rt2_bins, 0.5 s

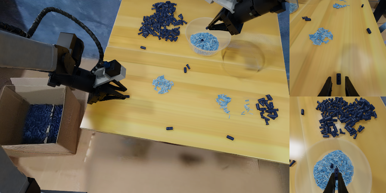R 530 -131 78, 24 58 -78, 92 -39 -1, 7. L 309 140 25, -1 -84 -54, -100 0 3, 24. Camera 37 58 557, 44 3 -90, 4 -100 -1

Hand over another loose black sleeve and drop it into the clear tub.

0 128 128 116 128 128 128 255 128 129 122 139 127 128 186
